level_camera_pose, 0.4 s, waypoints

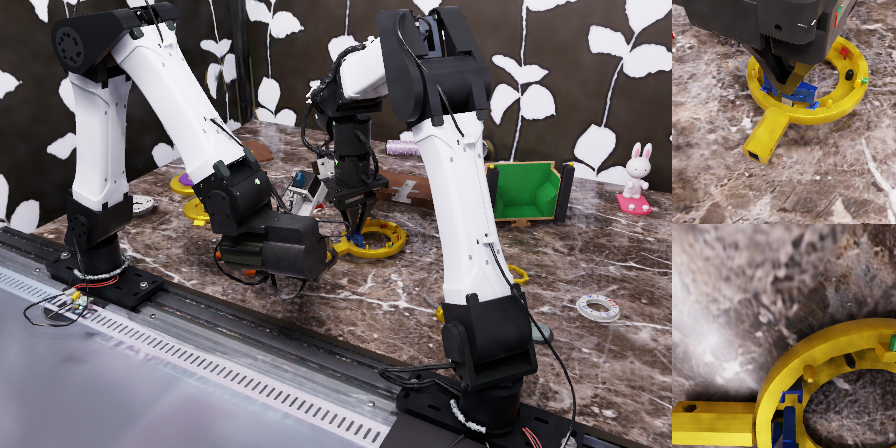R 23 480 867, 1 100 4, 86 -3 51, 9. L -36 470 770, 46 49 74, 85 0 -53, 56. Camera 527, -1 48 88, 100 1 0
R506620467501600504586497551009 L491617443546549574585500447056

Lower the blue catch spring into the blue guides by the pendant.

R506622467501600503586498551000 L491617443546550573584501446057
